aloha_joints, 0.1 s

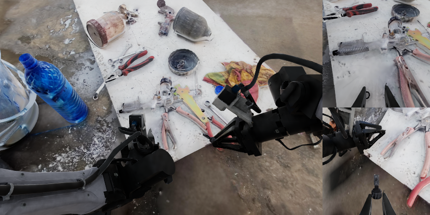R joints 4 87 52 -63 -50 -56, 205 -106 116, -14 76 -64, 79 -30 -53, 14. L joints -61 86 18 14 -50 -50, 237 89 34, 86 4 -52, 8 -100 5, 25. Camera 54 -7 562, 46 10 -88, 11 -99 -5
[-1.068, 1.501, 0.317, 0.236, -0.874, -0.865, 0.28, 0.072, 1.513, 0.910, -1.104, -0.867, -0.975, 0.15]

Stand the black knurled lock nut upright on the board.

[-1.076, 1.551, 0.247, 0.307, -0.909, -0.859, 0.28, 0.072, 1.513, 0.910, -1.104, -0.867, -0.975, 0.00]
